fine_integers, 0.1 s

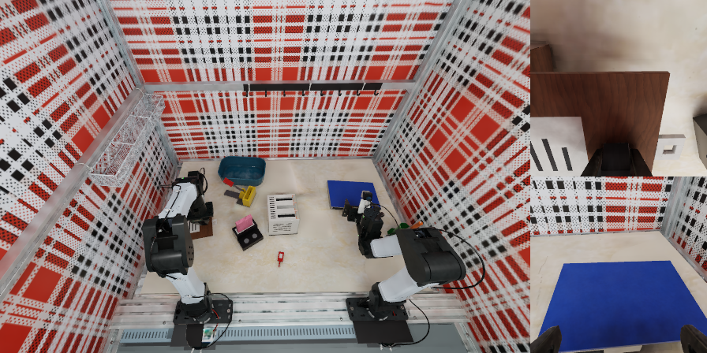R 382 -322 107, 96 -17 -24, -16 -99 6, 91. L 306 335 96, 0 2 -100, 19 -98 -2, 18. Camera -138 87 896, 65 -1 -76, -1 -100 0
38244,-32168,10735,23592,-1331,18409,9080,30589,33512,9597,-31099,-3019,-51,1786

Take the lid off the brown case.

38246,-32170,10740,23590,-1331,18410,9080,30806,31461,9962,-31210,-3357,226,0
